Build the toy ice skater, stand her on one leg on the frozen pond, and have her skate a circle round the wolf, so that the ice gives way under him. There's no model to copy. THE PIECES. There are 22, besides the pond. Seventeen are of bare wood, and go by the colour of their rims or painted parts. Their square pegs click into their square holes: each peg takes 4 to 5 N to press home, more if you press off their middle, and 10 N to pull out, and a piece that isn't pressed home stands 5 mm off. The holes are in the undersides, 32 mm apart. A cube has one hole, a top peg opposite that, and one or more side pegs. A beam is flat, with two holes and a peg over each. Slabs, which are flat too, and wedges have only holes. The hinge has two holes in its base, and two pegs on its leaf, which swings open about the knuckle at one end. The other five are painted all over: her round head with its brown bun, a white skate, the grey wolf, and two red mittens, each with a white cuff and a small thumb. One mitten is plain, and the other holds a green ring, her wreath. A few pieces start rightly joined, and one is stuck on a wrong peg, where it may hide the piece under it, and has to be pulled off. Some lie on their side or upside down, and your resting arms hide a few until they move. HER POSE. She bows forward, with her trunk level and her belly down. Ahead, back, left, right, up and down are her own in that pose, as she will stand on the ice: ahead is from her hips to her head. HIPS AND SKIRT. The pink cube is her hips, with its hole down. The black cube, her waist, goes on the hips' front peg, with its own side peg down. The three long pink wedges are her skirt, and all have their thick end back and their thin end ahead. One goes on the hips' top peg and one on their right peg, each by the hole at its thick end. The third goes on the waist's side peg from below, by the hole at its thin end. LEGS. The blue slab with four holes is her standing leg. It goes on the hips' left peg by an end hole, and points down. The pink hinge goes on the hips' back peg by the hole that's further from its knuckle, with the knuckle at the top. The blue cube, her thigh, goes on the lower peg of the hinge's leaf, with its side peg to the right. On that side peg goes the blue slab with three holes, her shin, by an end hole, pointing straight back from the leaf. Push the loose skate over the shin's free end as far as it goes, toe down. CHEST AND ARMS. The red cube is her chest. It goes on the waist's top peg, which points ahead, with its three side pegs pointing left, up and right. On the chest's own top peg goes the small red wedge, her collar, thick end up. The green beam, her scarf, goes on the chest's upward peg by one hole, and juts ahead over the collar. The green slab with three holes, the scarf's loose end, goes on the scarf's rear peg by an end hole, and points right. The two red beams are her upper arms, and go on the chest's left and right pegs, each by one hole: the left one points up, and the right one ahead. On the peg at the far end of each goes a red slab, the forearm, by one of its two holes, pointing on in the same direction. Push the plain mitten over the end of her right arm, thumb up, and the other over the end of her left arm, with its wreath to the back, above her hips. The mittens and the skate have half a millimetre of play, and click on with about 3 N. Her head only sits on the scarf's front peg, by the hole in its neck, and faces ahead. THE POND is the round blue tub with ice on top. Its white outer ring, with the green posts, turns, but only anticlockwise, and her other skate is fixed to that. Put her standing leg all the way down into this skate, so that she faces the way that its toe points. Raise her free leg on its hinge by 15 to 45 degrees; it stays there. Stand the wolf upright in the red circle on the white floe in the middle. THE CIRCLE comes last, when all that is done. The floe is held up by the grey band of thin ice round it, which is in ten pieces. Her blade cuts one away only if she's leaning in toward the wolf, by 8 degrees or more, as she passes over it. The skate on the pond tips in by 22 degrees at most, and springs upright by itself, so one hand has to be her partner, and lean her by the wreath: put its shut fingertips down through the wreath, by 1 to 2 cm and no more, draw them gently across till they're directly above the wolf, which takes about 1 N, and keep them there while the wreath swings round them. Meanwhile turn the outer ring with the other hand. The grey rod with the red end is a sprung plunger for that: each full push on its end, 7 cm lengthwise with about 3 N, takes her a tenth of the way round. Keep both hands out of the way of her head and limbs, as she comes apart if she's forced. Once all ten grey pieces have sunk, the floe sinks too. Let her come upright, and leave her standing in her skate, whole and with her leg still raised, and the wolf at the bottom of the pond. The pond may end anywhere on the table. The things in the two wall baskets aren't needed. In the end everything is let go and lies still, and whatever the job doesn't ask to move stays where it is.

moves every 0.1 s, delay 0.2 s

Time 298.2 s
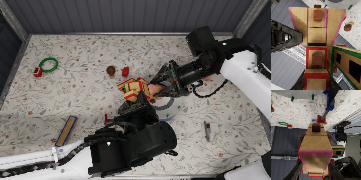C560 R519621319419557490516505401046 L507614312506528596419558488031

R525517509497503488500 L500484499504498494490
R532512510497503488500 L499485499504498495490
R534511508496502488500 L499487499503498496490
R534514505494501487522 L492489503503495494490
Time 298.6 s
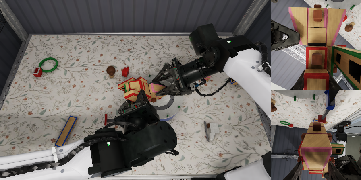C560 R522618321418557493514508401046 L507613313506527596421560489031

R533517503493500487522 L486492507503492493490
R534529511496498484511 L475495512504487489490
R534539518500495481500 L465498516505483487490
R534551527504493478500 L459502520506480485490
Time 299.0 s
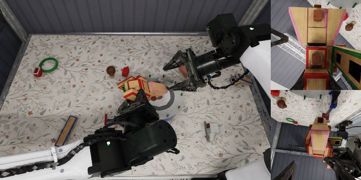C560 R530610323418558497513513402067 L506612314503525597424564486031

R536559532507491474500 L458505521506479485490
R531557526505493475500 L470503515506484488490
R534557526505492474500 L473504519506484488490
R537557528507491473500 L474506525507484488490
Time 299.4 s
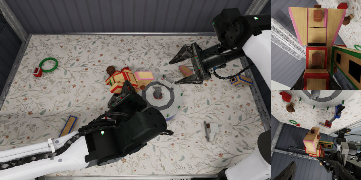C560 R535615331423564499521523405067 L494613321488522597436573475031

R536554527505493474500 L477507524506485490490
R538557526504493474500 L476511527506485491490
R539558526504492473500 L478515529505486492490
R539556526504492474500 L480515528505487492490
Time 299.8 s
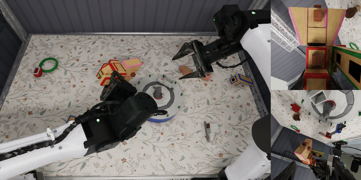C560 R540620338430571502530532410067 L486612329476518595449581471031

R542557527504491473500 L475515530505486492490
R544558527504491472500 L474515529506486492490
R544556526504491473500 L475515528506487492490
R546557525503491472500 L471516527506486493490
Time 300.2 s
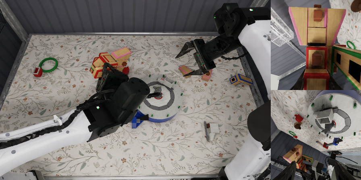C560 R547625345438578505541538417067 L478614339464517592460586469031

R548556525503490472500 L470516526507486493490
R548555525503490472500 L470515525507486493490
R549556524502490472500 L467515524508486493490
R550556522501489471500 L466515522508486493490
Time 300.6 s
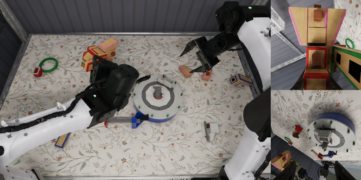C560 R554631353448585509553541426067 L468617348451514586471590468031

R551555522500489472500 L465514521508487492490
R552555521500489471500 L463515519508487493490
R554554519499489471500 L462516518509487493490
R554554517498489471500 L462517517509487494490
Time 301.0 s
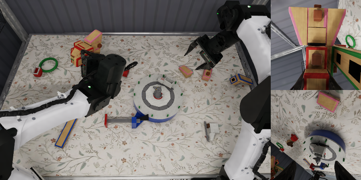C560 R562637359458590512565539435067 L456619355440512579481594471031

R555553517498489471500 L461517515509487494490
R556553516497489471500 L461516513509488494490
R557553515496489471500 L460516512510488494490
R548547509495492475500 L474514508507492495490
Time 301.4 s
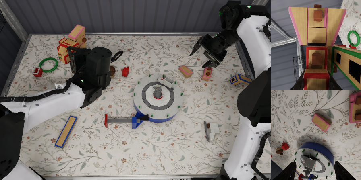C560 R571643365469594514577533445067 L442622360429509570490597477031

R547546507494493475500 L473515507507492496490
R548545506493492475500 L470515506508492496490
R551547508493492474500 L462517507509490496490
R546546504492494477500 L470517505506492497490
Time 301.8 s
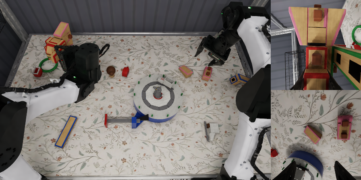C560 R578646369478596516585527454067 L432623363422507563496599484031

R543544500491496478500 L470516503506492498490
R539540500491496479500 L470516502507492497490
R539539501492496479500 L465518502508492497490
R536539499491498481500 L472517502506494498490
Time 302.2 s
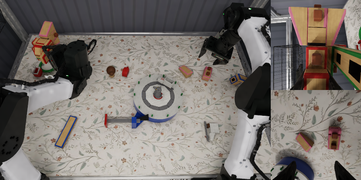C560 R584650372485598516590520461067 L420625363416505553500600491031

R533538495490500483500 L477522501505495498490
R529536495490501484500 L485525502505497499490
R527535494490502485500 L487528502504498499490
R526535494491502485500 L488528502503499499490
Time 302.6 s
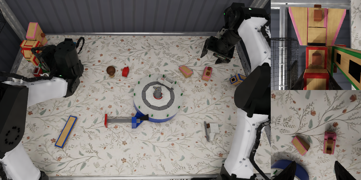C560 R586651373488598516592517464067 L410628363411503545502600497031

R526535493490502485500 L488523501
R526535493490503485500 L493519502
R525535492490503485500 L499519503
R525535492490503486500 L502521504
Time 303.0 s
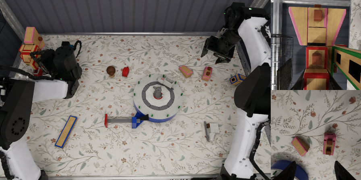C560 R587650373489598517592517464067 L406633362409503542503600500031

R525535492490503486500 L502522503
R525535492489503486500 L502522503498503500490
R525536491489503486500 L502521503
R525536491489503486500 L502519503
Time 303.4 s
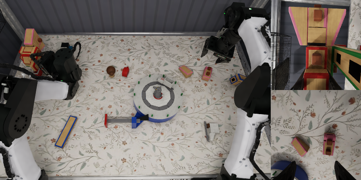C560 R587650373489598517592517464067 L406636362409502541503600501031

R525536491489503486500 L502516503
R525536491489503486500 L502514503498503500490
R525536491489503486500 L502513503498503500490
R524533492490503486500 L502514503498503500490
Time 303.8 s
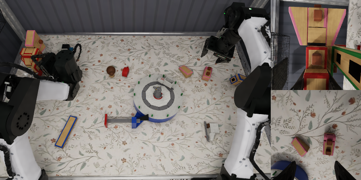C560 R587651373489598517592516464067 L406637362409502541503600501031

R521525492492502488500 L502514503498503500490
R518513494495502489500 L502514503498503500490
R516504497498501491500 L502514503498503500490
R515503497498501491500 L502514503498503500490
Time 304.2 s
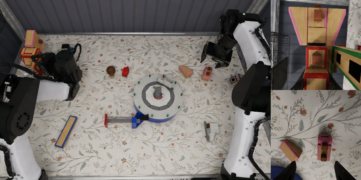C560 R589659372493599509592510463067 L406637362409502541503600502031

R514503497498501491500 L502512503498503500490
R514503497498501491500 L502509503498503500490
R514502498498501491500 L502508503499503500490
R513503497498501492500 L502508503499503500490
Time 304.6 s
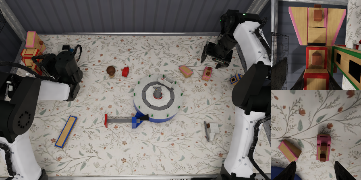C560 R589659372493599509592510462067 L406638362409502541503600501031

R513502497498501492500 L502508503499503500490
R513502497498501492500 L502508503498503500490
R513503497498501492500 L502509503498503500490
R513503497498501492500 L502508503498503500490
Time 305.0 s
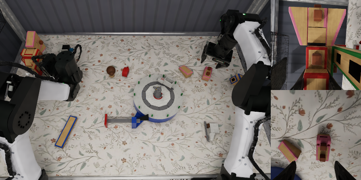C560 R589659372494599509592509462067 L406638362409502541503600502031

R513502497498501492500 L502507504498503500490
R513503497498501491500 L502506504498503500490
R514503497498501491500 L502506504498503500490
R513503497498501492500 L502506504498503500490
R513502497498501492500 L502506504498503500490
R513502497498501492500 L502506504498503500490
R513502497498501492500 L502506503
R513502498498501492500 L502505502
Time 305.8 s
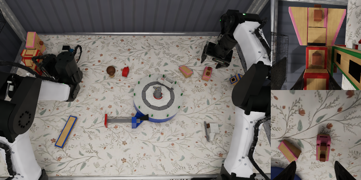C560 R589659372494599509592509462067 L406639362409502542503600501031

R513503497498501492500 L501503501
R514503497498501491500 L501502501
R514502497498501491500 L501502501
R514502498498501491500 L501504501
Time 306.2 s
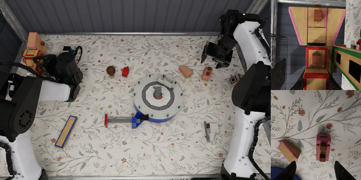C560 R589659372494599509592509462067 L406640363410503543503600500031

R513502498498501492500 L501506501
R513502498499501492500 L501508501
R513502497499501492500 L501508501
R513502497499501492500 L501507501
R513502497499501492500 L501506500
R513499498499501492500 L501505500
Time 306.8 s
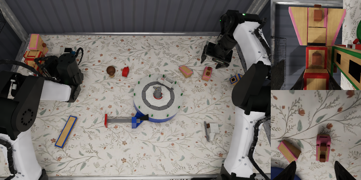C560 R589659372494599509592509462067 L407643363410503543503600497031

R513499499499501491500 L502505500502500500490
R514498499499501491500 L502504501
R514498499499501491500 L502504501
R513498498499501492500
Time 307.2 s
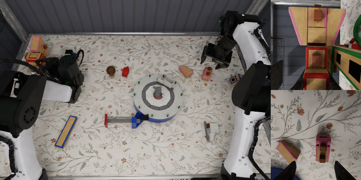C560 R589660372494599508592509462067 L407645363410504543503600497031

R513499498499501492500
R513500498499501492500 L501497500
R513500498499501492500 L501497500
R513500498499501492500 L500498500
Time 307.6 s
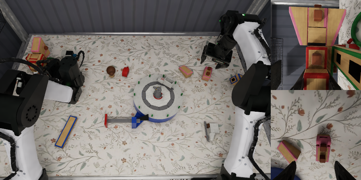C560 R589659372494599509592509462067 L407646363410503543503600498031

R513500497499501492500
R514500498499501491500
R514500497499501491500
R513500497499501492500
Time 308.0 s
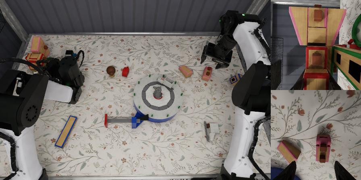C560 R589659372494599509592509462067 L407646363410503543503600499031

R513500497499501492500
R513499498499501492500
R513499498499501492500
R513499498499501492500
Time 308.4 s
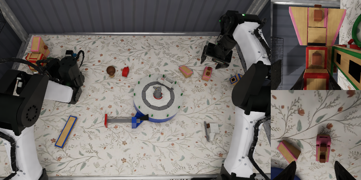C560 R589659372494599509592509462067 L407646363410503543503600499031

R513499498499501491500
R514499498499501491500
R513499498499501491500
R513499498499501492500
R513499498499501492500
R513499498499501492500
R513499498499501492500
R513499498499501492500
R512500498499501492500
R510499498499501494500
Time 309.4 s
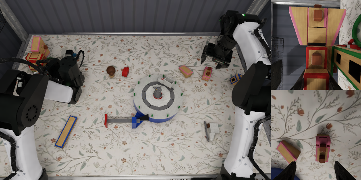C560 R590659372495600509592508462067 L407646363410503543503600499031

R507499498499501496500
R505499498499501497500
R504499499
R504499499
